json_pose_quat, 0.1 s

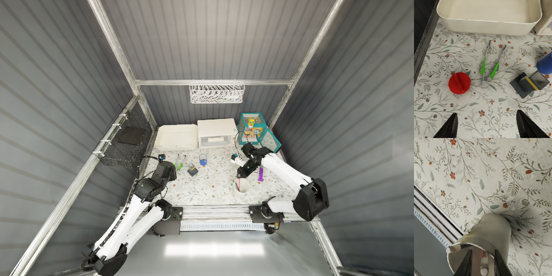R 183 -152 139, -11 36 -93, 60 -72 -35, 25. L 194 282 208, 69 11 -71, 16 -99 1, 61. Camera -115 49 882, 63 0 -77, -1 -100 -1
{"right": {"position": [0.183, -0.152, 0.139], "rotation": [0.192, -0.927, -0.321, -0.008], "gripper": 0.025}, "left": {"position": [0.194, 0.282, 0.208], "rotation": [0.026, -0.922, -0.076, -0.379], "gripper": 0.061}}

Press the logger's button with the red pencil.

{"right": {"position": [0.182, -0.154, 0.139], "rotation": [0.187, -0.927, -0.325, -0.010], "gripper": 0.000}, "left": {"position": [0.194, 0.282, 0.207], "rotation": [0.025, -0.922, -0.075, -0.379], "gripper": 0.060}}
